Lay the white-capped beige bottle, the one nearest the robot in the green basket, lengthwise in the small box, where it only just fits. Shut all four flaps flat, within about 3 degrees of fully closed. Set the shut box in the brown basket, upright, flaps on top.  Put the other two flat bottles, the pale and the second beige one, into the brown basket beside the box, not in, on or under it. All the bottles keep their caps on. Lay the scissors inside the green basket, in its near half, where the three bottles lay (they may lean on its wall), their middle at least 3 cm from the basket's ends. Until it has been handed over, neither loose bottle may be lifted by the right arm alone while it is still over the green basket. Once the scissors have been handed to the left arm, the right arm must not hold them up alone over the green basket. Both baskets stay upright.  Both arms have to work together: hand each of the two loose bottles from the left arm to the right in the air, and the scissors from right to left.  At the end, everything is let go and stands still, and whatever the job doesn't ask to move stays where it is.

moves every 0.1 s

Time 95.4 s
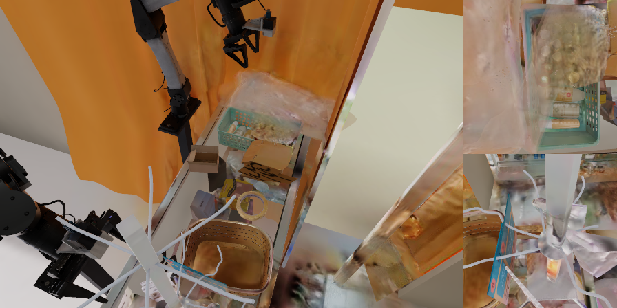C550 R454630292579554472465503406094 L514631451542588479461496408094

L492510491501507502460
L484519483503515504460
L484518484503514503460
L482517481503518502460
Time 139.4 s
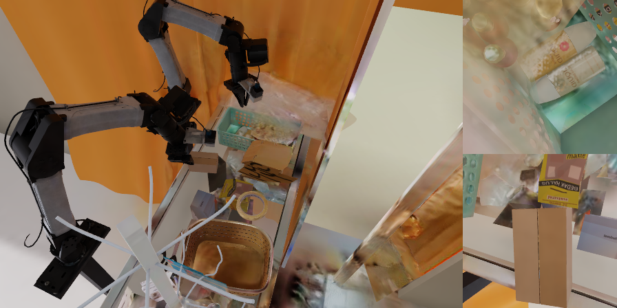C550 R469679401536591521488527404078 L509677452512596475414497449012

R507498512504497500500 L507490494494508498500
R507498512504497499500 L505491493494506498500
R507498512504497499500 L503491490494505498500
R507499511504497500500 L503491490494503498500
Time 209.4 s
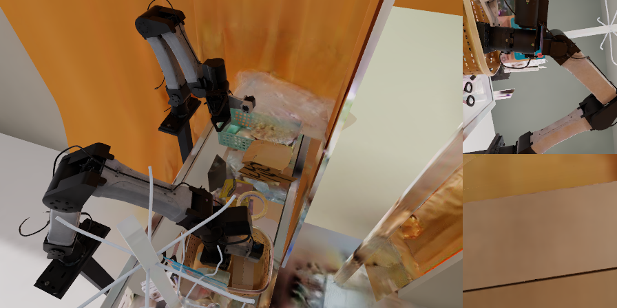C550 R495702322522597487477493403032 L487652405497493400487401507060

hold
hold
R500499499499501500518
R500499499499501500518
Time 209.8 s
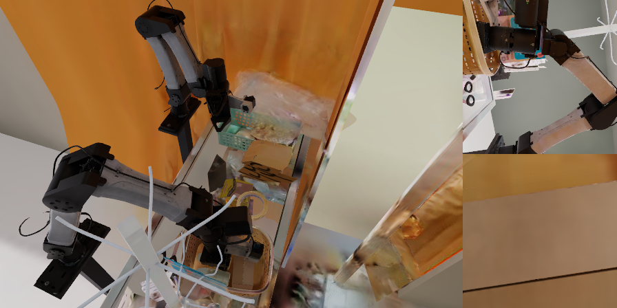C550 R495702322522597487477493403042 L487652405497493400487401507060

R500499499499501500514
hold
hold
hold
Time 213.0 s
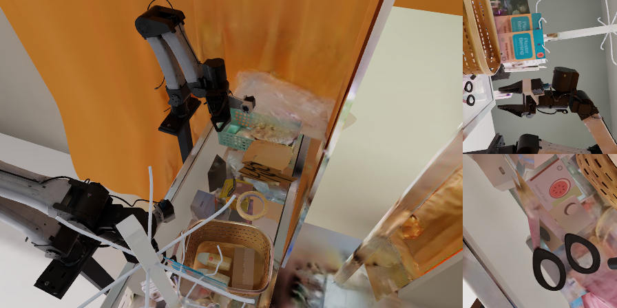C550 R447685325530594515558494419049 L487652405497493400488401507060

R500503503507488496500
R499503504507489496500
R499503504507490497500
R499502504506491497500
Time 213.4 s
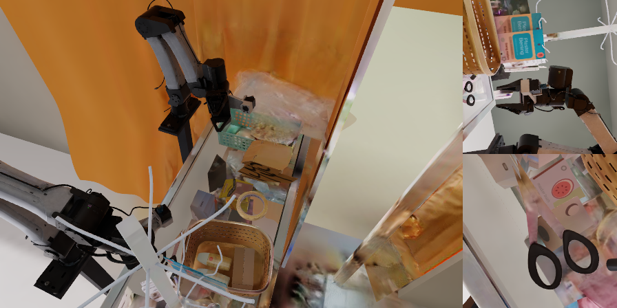C550 R447687322529594520564496424049 L487652405497493400488401507060

R499503504506491497500
R499501506506493497500
R499500507506494497500
R500498509505495497500
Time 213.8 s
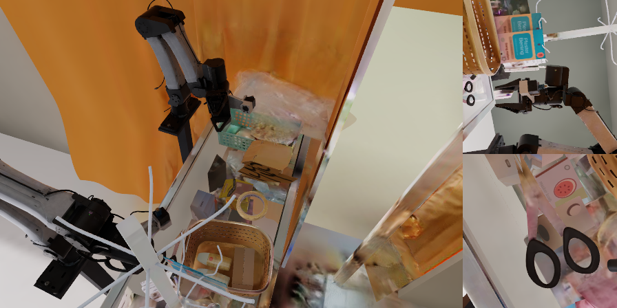C550 R446688321529593522567497426049 L487652405497493400488401507060

R500497509505496498500
R500497509505497498500
R500497509505497498500
R500497509505498498500
R500497509505498498500
R500497509505498498500
R500497509505498498500
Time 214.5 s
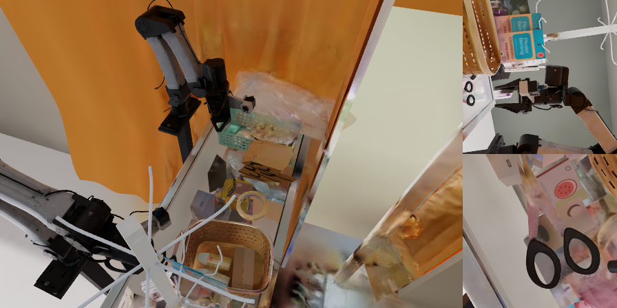C550 R446688321529593523568497427049 L487652405497493400488401507060

R500497509505498498500
R500497508504498498500
R500498506503498499500
R500498503
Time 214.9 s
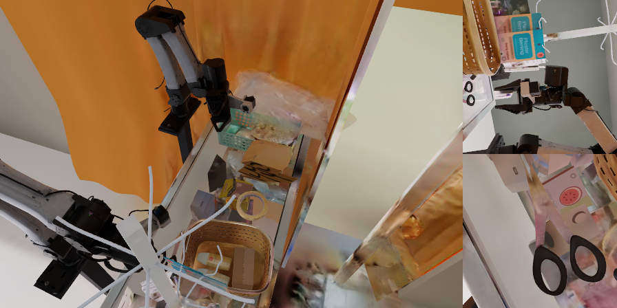C550 R447688323529592526569499427049 L487652405497493400488401507060

R500498502
R500498501
R500499501
hold
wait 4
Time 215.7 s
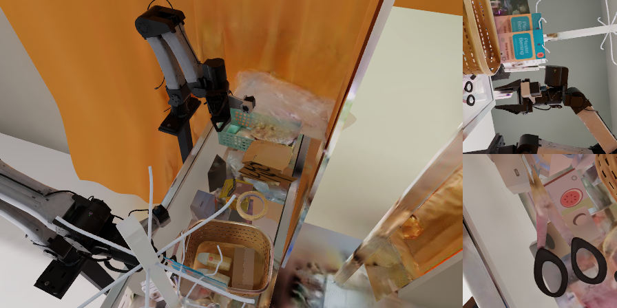C550 R447688323530592527569499428049 L487652405497493400488401507060

R501500502501500498539
R503502504502501497539
R505504505503501496521
R507505505504502495500
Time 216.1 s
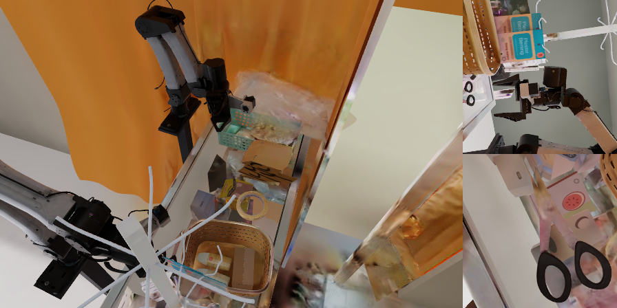C550 R447689324531591529570499428087 L487652405497493400488401507060

R509504505504502494500
R510503505505503494500
R509502505504503495500
R510502504504503495500
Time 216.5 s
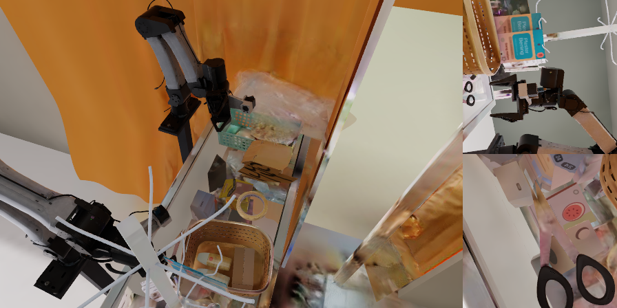C550 R448691326535588532569499428087 L487652405497493400488401507060

R510503505505503495500
R510504505505503494500
R510505506505503494500
R510504505505503495500
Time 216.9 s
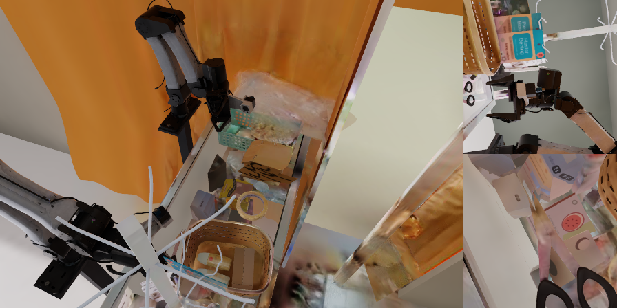C550 R450692327538586535568499427087 L487652405497493400488401507060

R511503505505503494500
R511503505505502495500
R510504506505502495500
R510504506505502495500
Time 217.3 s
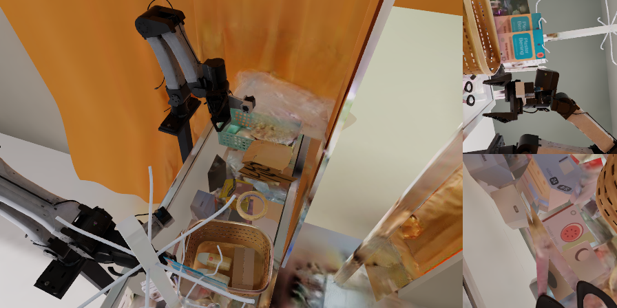C550 R452694328543582538567499426087 L487652405497493400488401507060

R510504506505502495500
R511504507505502495500
R511504507505502494500
R511503507506502494500
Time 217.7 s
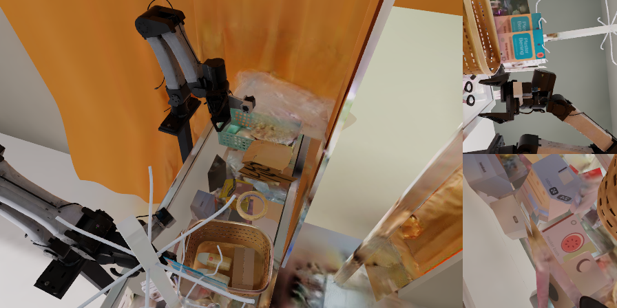C550 R453696330546579541566500425087 L487652405497493400488401507060

R510502506505502495500
R512502506505502495500
R511503506504502495500
R510504507504502495500
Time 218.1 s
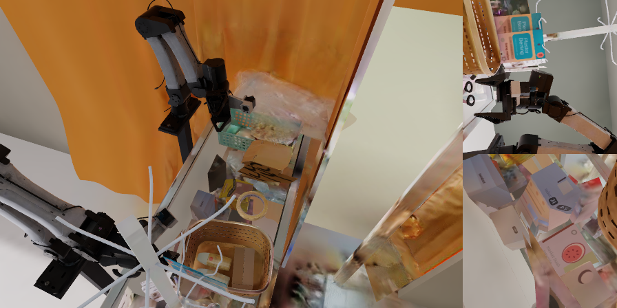C550 R455697332549576543566501425087 L487652405497493400488401507060

R510504506504502496500
R512503506504502495500
R511502504503502496500
R510502505502501496500
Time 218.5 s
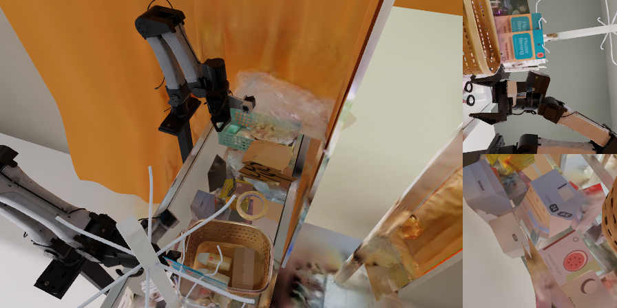C550 R457699333551573545565501424087 L487652405497493400488401507060

R510502505502501497500
R510504505
R509505505
R508503504
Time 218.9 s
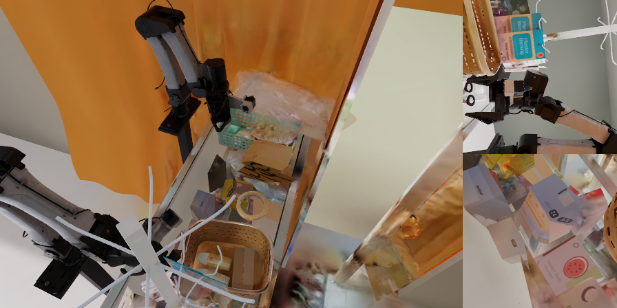C550 R459701335552572546565501424087 L487652405497493400488401507060

R507504503
R507506502
R506508502
R505506502
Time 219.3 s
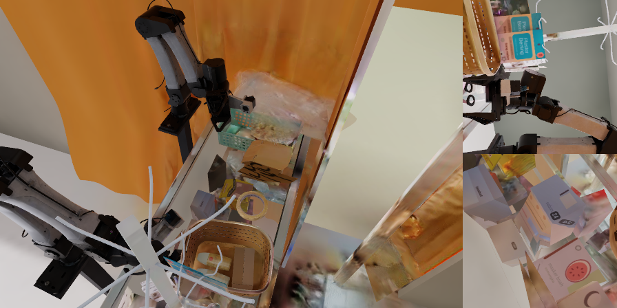C550 R459703336552572547565502424087 L487652405497493400488401507060

R505505500
R505506499
R504508499
R503509499
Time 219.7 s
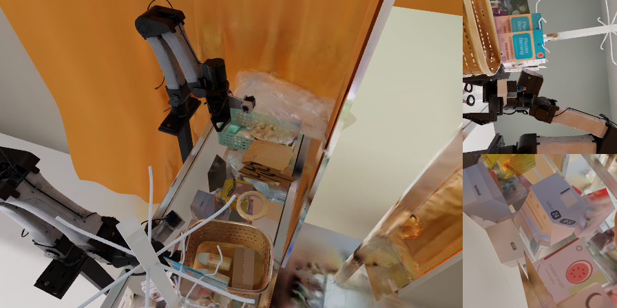C550 R460705336552571547565502424087 L487652405497493400488401507060

R504509499
R502510499
R500500500500500500500
R500500500500500500500
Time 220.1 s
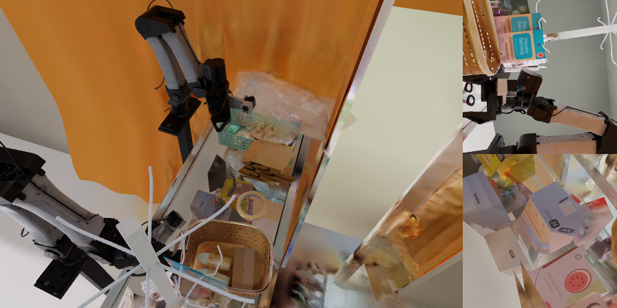C550 R461705337554569549566502425087 L487652405497493400488401507060

hold
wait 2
R498500498
R495499496
R494499496
